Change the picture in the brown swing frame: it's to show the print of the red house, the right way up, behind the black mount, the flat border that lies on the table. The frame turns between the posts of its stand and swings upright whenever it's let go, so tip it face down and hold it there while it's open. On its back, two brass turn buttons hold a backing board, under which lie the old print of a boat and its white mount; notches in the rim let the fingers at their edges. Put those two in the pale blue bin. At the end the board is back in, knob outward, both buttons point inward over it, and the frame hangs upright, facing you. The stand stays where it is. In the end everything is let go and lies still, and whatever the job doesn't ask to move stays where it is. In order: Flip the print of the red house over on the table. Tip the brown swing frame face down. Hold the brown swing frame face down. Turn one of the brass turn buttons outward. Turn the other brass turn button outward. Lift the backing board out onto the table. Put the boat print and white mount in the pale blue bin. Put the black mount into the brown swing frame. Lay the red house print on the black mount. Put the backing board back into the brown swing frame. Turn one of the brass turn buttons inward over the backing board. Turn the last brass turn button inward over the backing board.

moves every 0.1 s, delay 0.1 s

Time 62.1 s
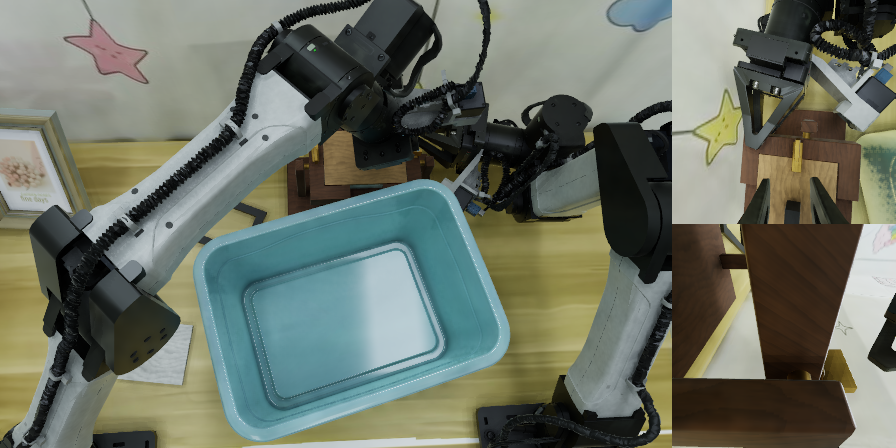C571 R528657339402500519500400498020 L526644327548586520510517402029

R500497501 L513499500500507494500
R500497501 L512501502500506495500
R500498501 L511503502500505495500
R499498501 L510505501499505496500
R500498501 L509504500499505496500
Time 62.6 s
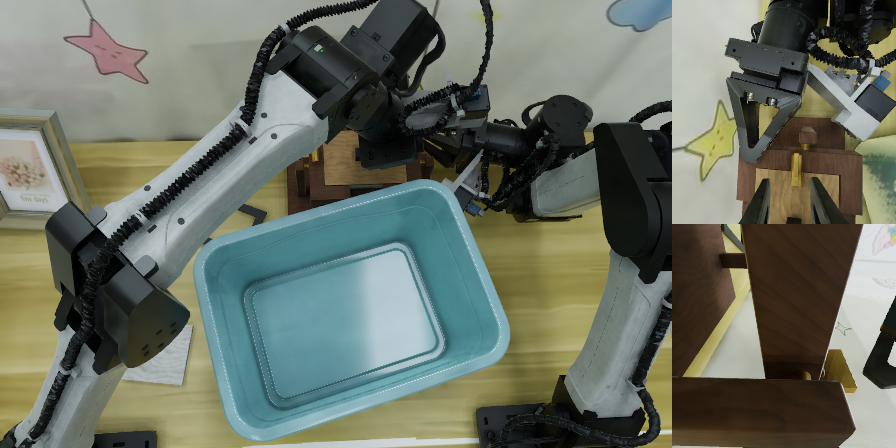C571 R528657339402500519500400497020 L528646327549585518508516402029

R500498501 L509503500499505496500
R500498501 L508500499500504496500
R500498501 L508496499500504495500
R500498501 L507495499500504495500
R500498501 L507495500500504495500
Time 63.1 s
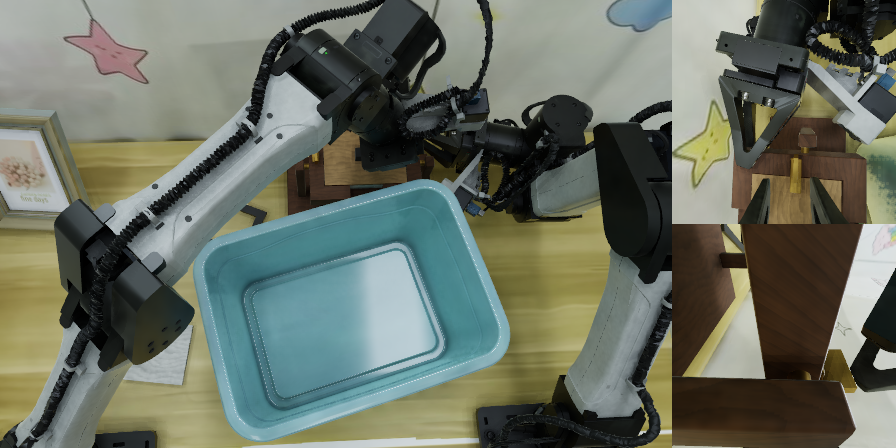C571 R528657339402500519500400496020 L528648327548586517508515401029

R500498501 L507495499500504495500
R500498501 L507495499501504495500
R500498501 L507495499501504495500
L507495499500504495500
L507495499500504496500
L506495499500504496500
L506495499500504496500
L505497498500504496500
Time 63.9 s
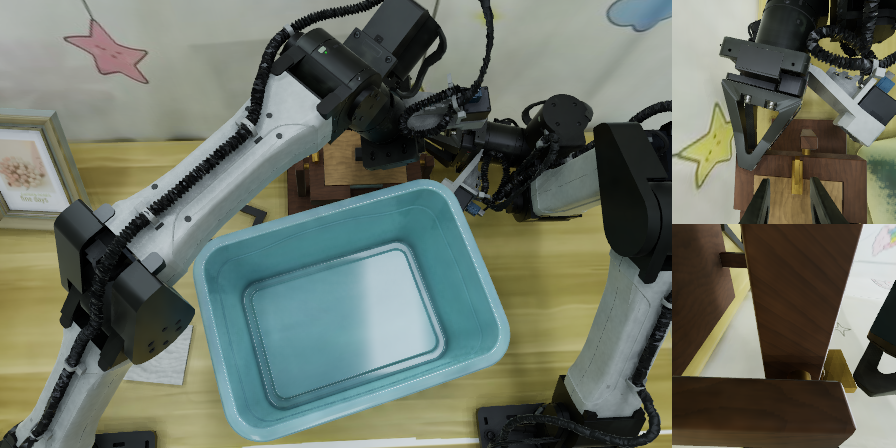C571 R528657339402500519500400496020 L529647328549585518508516402029

L506497498500504496500
L506497498500504496500
L505497498500504496500
L505497499500504496500
L505498498500504496500
L506497498500504496500
L506497498500504496500
L505497498500504496500
L505497498500504496500
L505497499500504496500
L505497498500504496500
L506497498500504496500
R500500501 L506497498500504496500
R500501500501500500490 L505497498500504496500
R500501500 L505497499500504496500
R500501500 L505497498500504496500
L506497498500504496500
L506497498500504496500
L505497498500504496500
L505497498500504496500
L505497498500504496500
L506497498500504496500
L505497498500504496500
